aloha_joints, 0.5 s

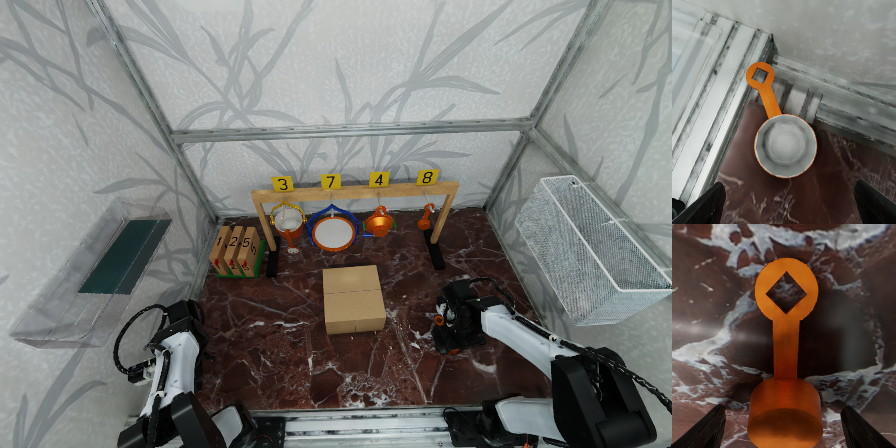R joints 11 80 39 -48 0 2, 198 -266 17, 0 0 -100, 17 -98 0, 77. L joints 31 70 40 -54 -31 -81, 123 477 74, -19 49 -85, 92 38 1, 90. Camera -54 50 869, 65 1 -76, -2 -100 -3
[0.540, 1.217, 0.692, -0.947, -0.547, -1.409, 0.99, 0.200, 1.404, 0.680, -0.833, 0.003, 0.026, 0.85]

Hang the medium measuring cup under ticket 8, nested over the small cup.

[0.540, 1.217, 0.692, -0.947, -0.547, -1.409, 0.99, 0.200, 1.407, 0.680, -0.828, 0.002, 0.024, 0.41]
